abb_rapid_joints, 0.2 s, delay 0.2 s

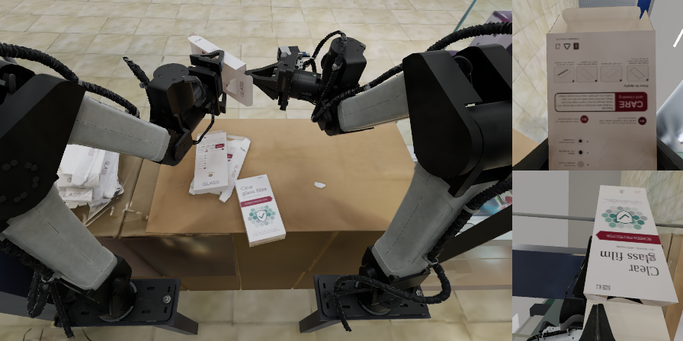R joints 12 103 50 57 -63 92, 387 -10 234, 26 96 4, 5 3 -100, 0. L joints -23 97 40 56 -1 -90, 440 57 206, 93 -37 -1, 1 -1 100, 82. Camera -85 -5 555, 58 -3 -82, -2 -100 2
T_ROB_R: MoveAbsJ [11.6,102.6,50.4,57.4,-63.2,92.0], vmax, fine, tool0;
T_ROB_R: g_MoveTo 0.0;
T_ROB_L: MoveAbsJ [-22.8,96.8,39.8,56.0,-1.2,-90.1], vmax, fine, tool0;
T_ROB_L: g_MoveTo 81.6;

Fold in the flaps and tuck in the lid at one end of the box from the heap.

T_ROB_R: MoveAbsJ [12.7,102.9,50.3,57.5,-63.4,92.3], vmax, fine, tool0;
T_ROB_R: g_MoveTo 0.5;
T_ROB_L: MoveAbsJ [-21.9,96.8,39.9,56.0,-1.1,-90.1], vmax, fine, tool0;
T_ROB_L: g_MoveTo 78.7;
